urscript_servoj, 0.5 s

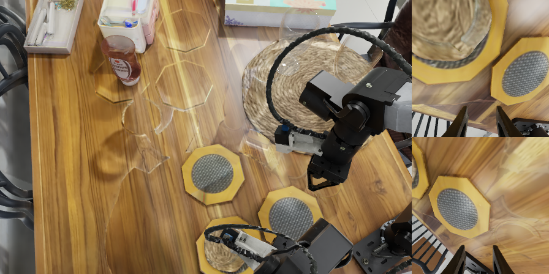R joints 12 83 53 -68 -20 -19, 181 -214 75, -20 30 -93, 46 -81 -36, 33. L joints -78 104 72 -44 -4 -106, 94 -62 57, 12 -23 -97, 46 -85 25, 34. Camera 138 71 714, 34 -20 -92, -51 -86 0
servoj([0.2117, 1.4407, 0.9206, -1.1829, -0.3440, -0.3321]) # right
rq_move(164) # right
servoj([-1.3533, 1.8167, 1.2597, -0.7645, -0.0634, -1.8429]) # left
rq_move(161) # left

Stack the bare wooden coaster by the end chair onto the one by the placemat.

rq_move(166) # right
servoj([-1.3523, 1.7952, 1.2667, -0.7075, -0.1102, -1.8496]) # left
rq_move(164) # left
